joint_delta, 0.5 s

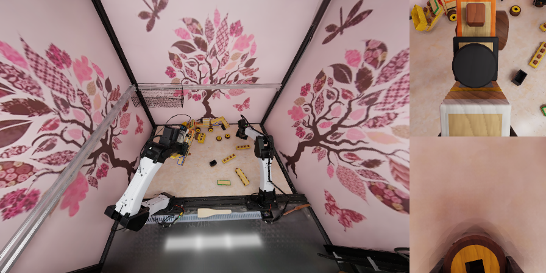R joints 4 138 110 -36 17 31, 562 -311 18, 43 -25 -87, -51 -86 0, 51. L joints -24 65 86 -67 1 0, 257 181 318, 61 -29 -74, -43 -90 0, 31. Camera -140 80 871, 64 -3 -77, -4 -100 0

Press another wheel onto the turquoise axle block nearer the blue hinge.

R514467578397496480459 L493500500499495494469
